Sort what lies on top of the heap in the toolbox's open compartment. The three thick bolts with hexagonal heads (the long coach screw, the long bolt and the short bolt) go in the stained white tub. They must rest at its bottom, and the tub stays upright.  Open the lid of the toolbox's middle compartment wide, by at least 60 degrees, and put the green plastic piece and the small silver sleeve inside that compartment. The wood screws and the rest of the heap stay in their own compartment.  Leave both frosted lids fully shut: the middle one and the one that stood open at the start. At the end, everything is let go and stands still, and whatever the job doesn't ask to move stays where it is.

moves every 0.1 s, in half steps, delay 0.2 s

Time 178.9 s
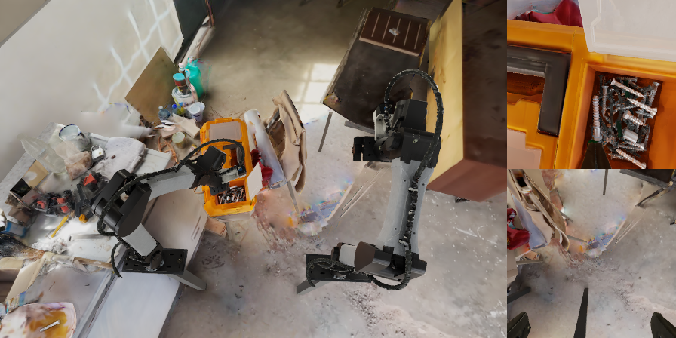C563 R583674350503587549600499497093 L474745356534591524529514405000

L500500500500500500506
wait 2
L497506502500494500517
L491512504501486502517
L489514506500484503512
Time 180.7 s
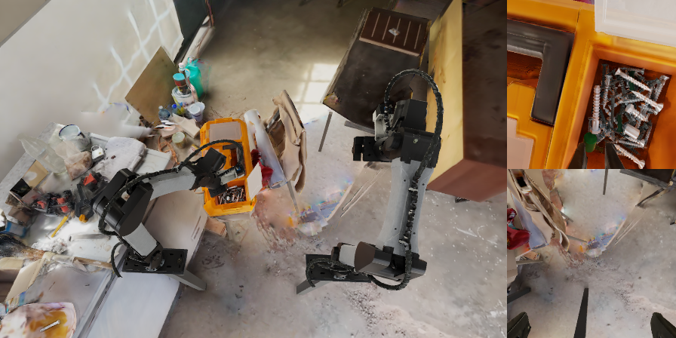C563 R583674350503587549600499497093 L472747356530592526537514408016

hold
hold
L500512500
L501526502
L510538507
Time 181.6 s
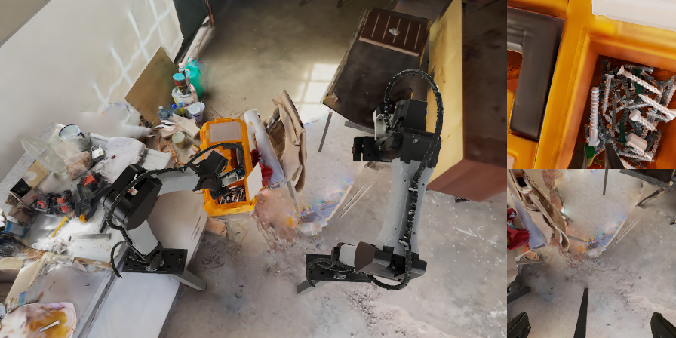C563 R583674350503587549600499497093 L472755357528593524538512408016

L510508510506500495500
L506510505
L506508505
L508506507
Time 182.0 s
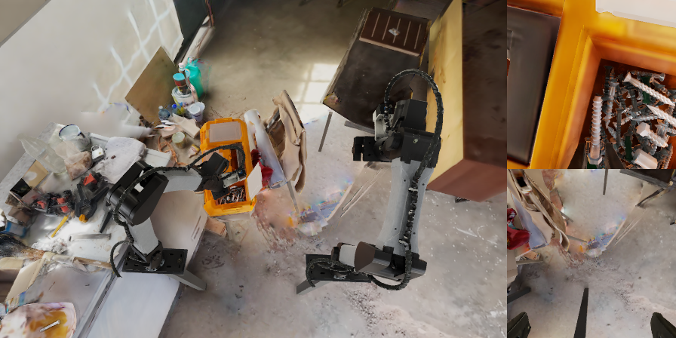C563 R583674350503587549600499497093 L473758358530592525538513408016

L508506507
L506506505
L505506506
L505504506
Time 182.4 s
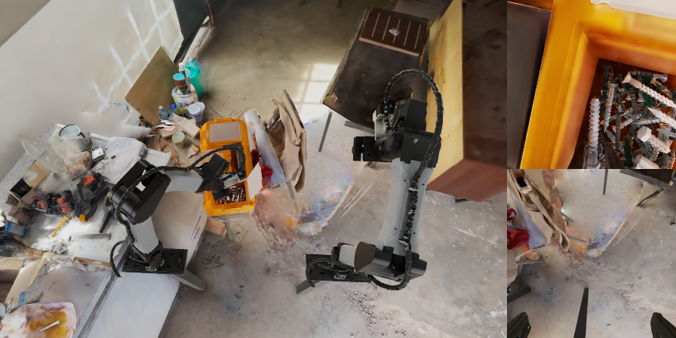C563 R583674350503587549600499497093 L473759358530592525538513408016

L505504506
L505504506
L505504506
L505504506
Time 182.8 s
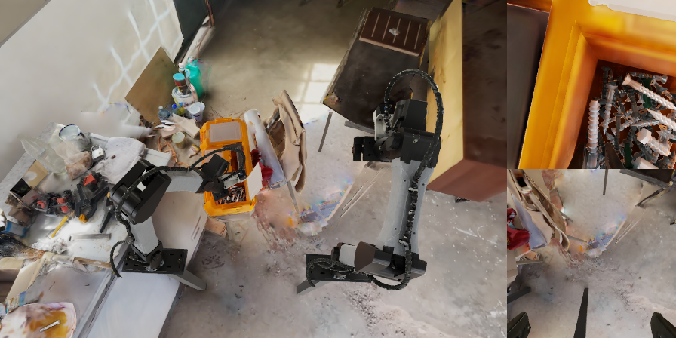C563 R583674350503587549600499497093 L474759358530592526538513408016

L504504505
L502502506
hold
hold
hold
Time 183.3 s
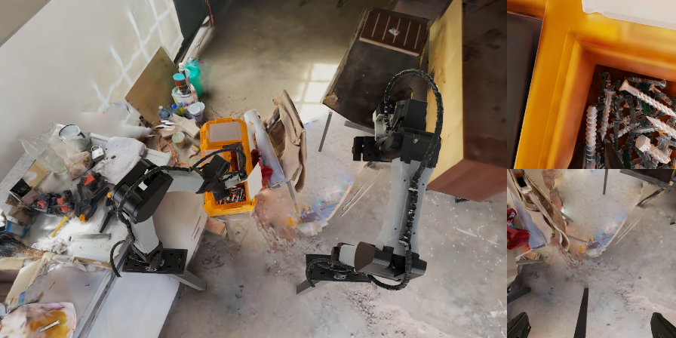C563 R583674350503587549600499497093 L475760358531591526537513408016

L500498503501500502495
L500498503501500502495
L498498501501500502493
L499498498498500501495
L499500498498500501495
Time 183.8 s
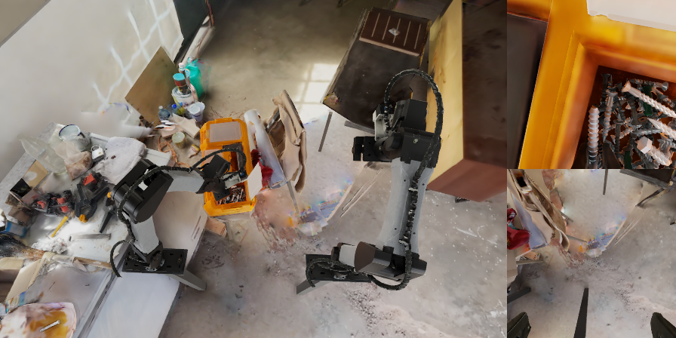C563 R583674350503587549600499497093 L475760358531591527537514408010

L499500496497500502495
L499500496497500502495
L499500496498500501495
L498494497499500498506
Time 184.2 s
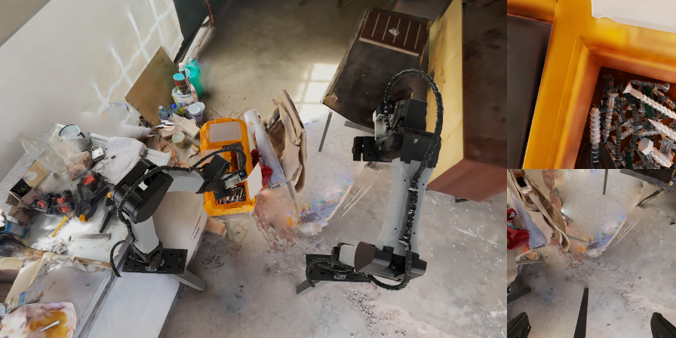C563 R583674350503587549600499497093 L474759359531591527538515408007

L499488498
L494470492502500496500
L492452489
L490426487
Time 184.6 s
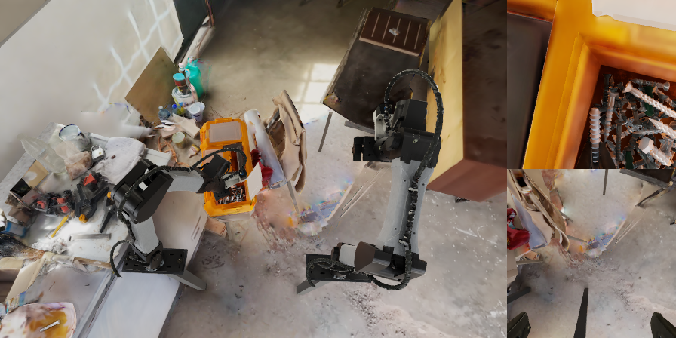C563 R583674350503587549600499497093 L474759358530592527538514408007

L494408492503502498500
L495410496500502500500
L501416502
L500444500
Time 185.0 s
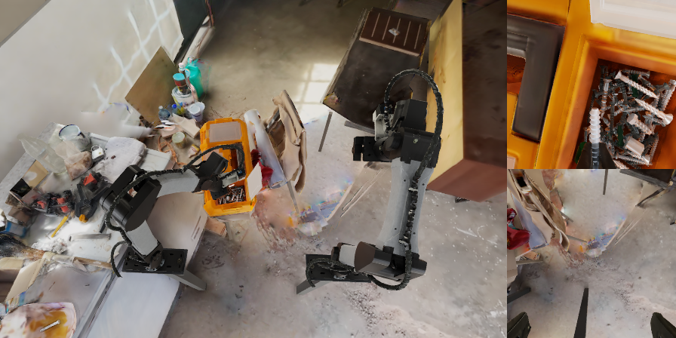C563 R583674350503587549600499497093 L473749357530592527538514408007

L496466495
L496480495
L501478502
L505476506505502494500
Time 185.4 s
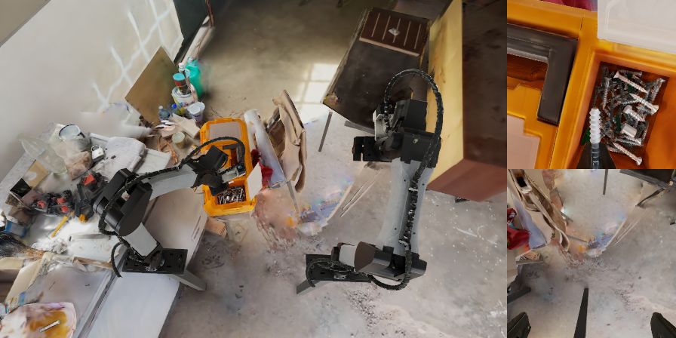C563 R583674350503587549600499497093 L472745356528593524537513408007

L507476510505502494500
L507476510505500494500
L506482508504502495500
L506488505
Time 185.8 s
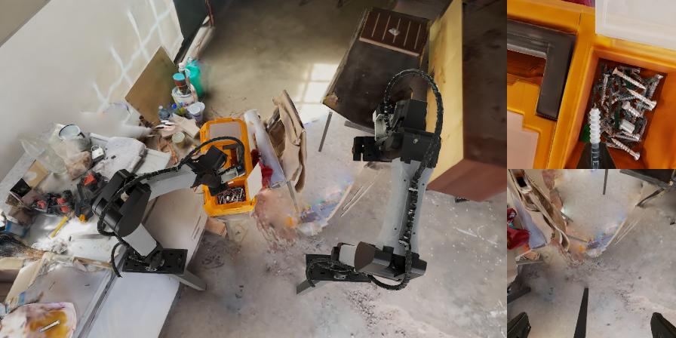C563 R583674350503587549600499497093 L472744356528593525538513408007

L504496502
L504500499
hold
hold
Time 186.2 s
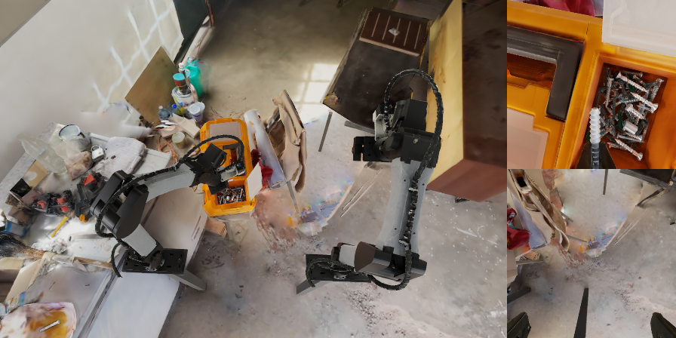C563 R583674350503587549600499497093 L473742357530592526537514408007

hold
hold
hold
L487480500
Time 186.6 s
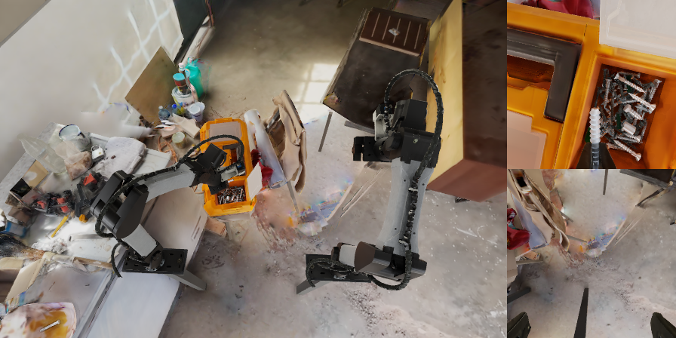C563 R583674350503587549600499497093 L473742357530592526537514408007

L475458496
L449434498500494500500
L428420497502492499500
L389424498498472501500
L360434497492454503500
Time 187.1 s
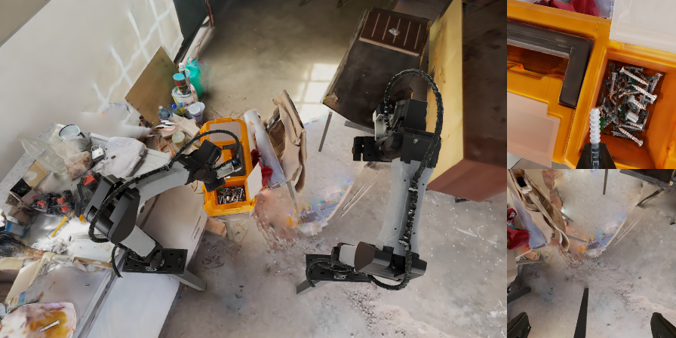C563 R583674350503587549600499497093 L467733359531591529540515410007

L339444495488440504500
L334450494487434502500
L331458484486430501500
L331462474487428500500
